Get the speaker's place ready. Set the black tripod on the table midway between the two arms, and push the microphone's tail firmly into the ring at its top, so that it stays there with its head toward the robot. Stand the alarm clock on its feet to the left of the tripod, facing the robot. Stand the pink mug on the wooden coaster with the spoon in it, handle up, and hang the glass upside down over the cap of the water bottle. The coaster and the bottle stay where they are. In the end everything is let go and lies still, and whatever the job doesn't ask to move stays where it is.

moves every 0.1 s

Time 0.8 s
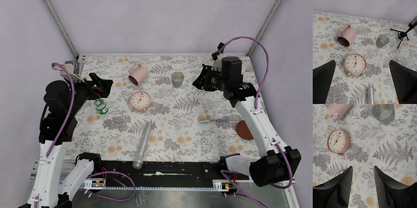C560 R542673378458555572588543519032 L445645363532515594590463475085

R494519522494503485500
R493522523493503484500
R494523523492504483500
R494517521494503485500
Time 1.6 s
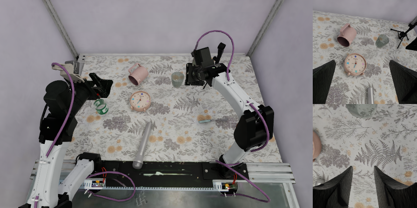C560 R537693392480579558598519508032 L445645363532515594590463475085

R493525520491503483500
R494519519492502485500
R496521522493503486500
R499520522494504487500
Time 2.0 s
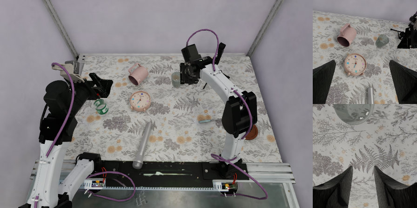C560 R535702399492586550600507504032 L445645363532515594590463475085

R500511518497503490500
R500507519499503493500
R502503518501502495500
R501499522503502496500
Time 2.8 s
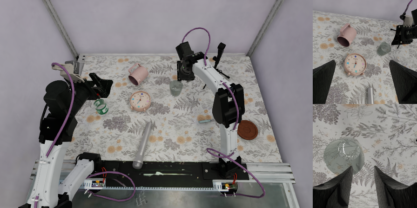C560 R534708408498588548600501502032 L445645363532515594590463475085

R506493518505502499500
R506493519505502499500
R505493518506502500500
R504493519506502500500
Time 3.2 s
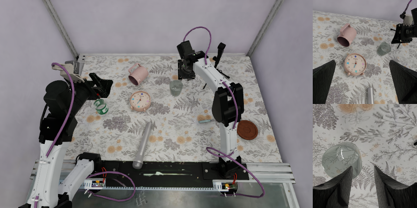C560 R535708410499588548600501500032 L445645363532515594590463475085

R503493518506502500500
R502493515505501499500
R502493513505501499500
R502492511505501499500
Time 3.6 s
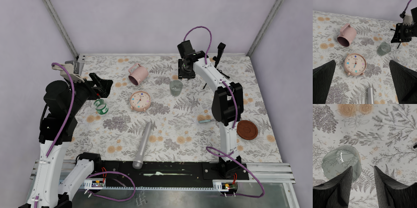C560 R535709412499587549600502499032 L445645363532515594590463475085

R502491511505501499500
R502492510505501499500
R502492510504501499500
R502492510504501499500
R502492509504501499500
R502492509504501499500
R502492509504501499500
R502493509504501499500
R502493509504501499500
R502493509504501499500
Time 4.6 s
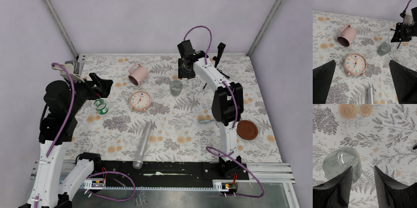C560 R535708413499586550600502499032 L445645363532515594590463475085

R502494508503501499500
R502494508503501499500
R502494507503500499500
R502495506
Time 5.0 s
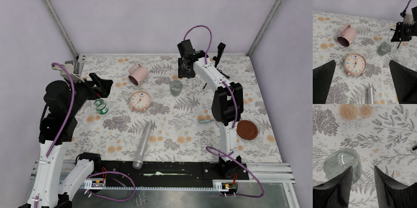C560 R535708413499586551600502499032 L445645363532515594590463475085

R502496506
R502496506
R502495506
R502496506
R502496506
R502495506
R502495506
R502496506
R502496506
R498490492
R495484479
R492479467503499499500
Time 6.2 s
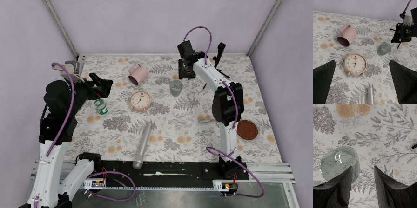C560 R536709411501587549600500499032 L445645363532515594590463475085

R490469459504499500500
R485461458506499502500
R487464467506500502500
R493476473504501501500
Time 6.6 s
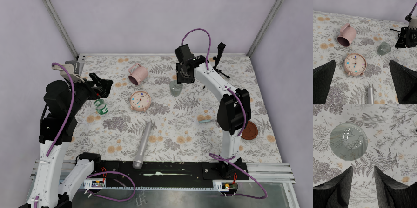C560 R532701400498585552600501503032 L445645363532515594590463475085

R497489477502502500500
R502502484501503499500
R503505492501503500500
R502499500503503501500
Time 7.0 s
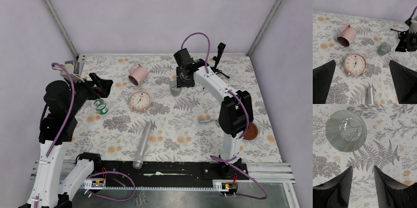C560 R533705396500587550600499501032 L445645363532515594590463475085

R501496506505503501500
R502496508505503501500
R504499508504503501500
R504502507503503501500
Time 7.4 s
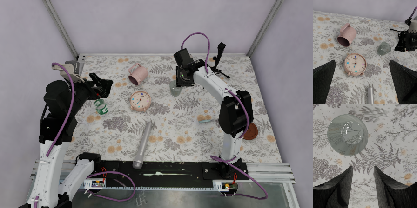C560 R532705397499586552600500501032 L445645363532515594590463475085

R503503506502502500500
R505505506502503500500
R505506507
R505507506
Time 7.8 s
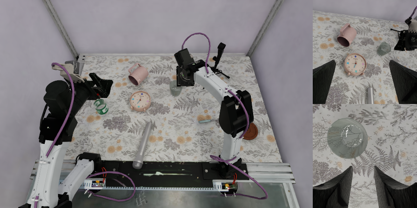C560 R532705398499585553600501500032 L445645363532515594590463475085

R504506504
R503506503
R503506501
R503506501
R503505501
R503505501
R503505501
R503505501
R503505501
R503505501
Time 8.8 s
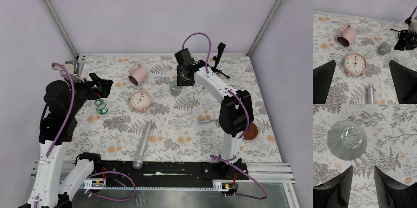C560 R533705399499584554600501500032 L445645363532515594590463475085

R503505501
R502504501
R501502501
hold
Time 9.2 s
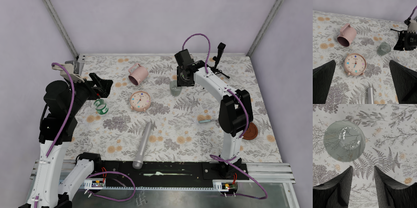C560 R533707399500585553600500499032 L445645363532515594590463475085

hold
hold
R500508506
R500517512
R500525516
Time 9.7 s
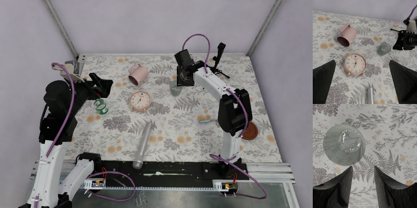C560 R533708401501584554600500498032 L445645363532515594590463475085

R500528516
R499524515
R498518515
R497512514
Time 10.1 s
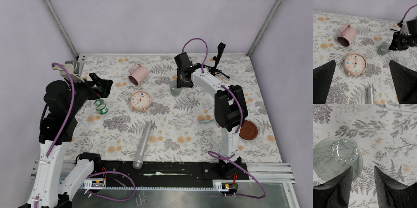C560 R534718405502585553600500496032 L445645363532515594590463475085

R497510511501497501500
R497506508501497501500
R496503506501497501500
R496499504501497501500
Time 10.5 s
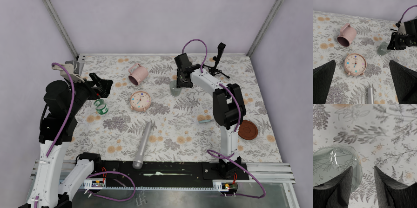C560 R534721407503585553600500495032 L445645363532515594590463475085

R496499502500497501500
R497499501500497501500
R497498501500497501500
R497498501500497501500
R497498501500497501500
R496498500500497501467
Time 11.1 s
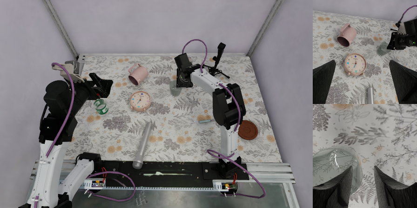C560 R534721408503584553600500495026 L445645363532515594590463475085

R496498500500496501467
R496498500500497501480
R497499499499497500495
R497499499499497500495
R497499499499497500495
R498488499499497500495
R498477499499497500495
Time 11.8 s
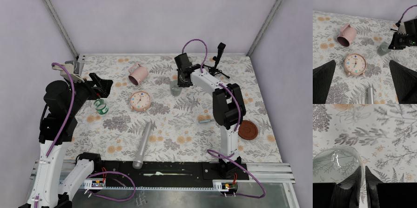C560 R534720408502584554600500496005 L445645363532515594590463475085

R498471499499497500495
R497467499500497500495
R497470500
R497474499
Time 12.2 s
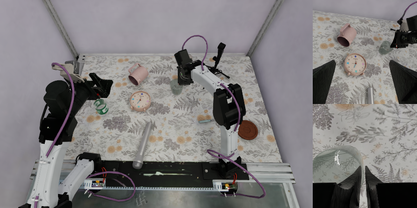C560 R534716408503585552600499496005 L445645363532515594590463475085

R497478500
R496480501502498502495
R496481502503498502495
R495481503503498502495
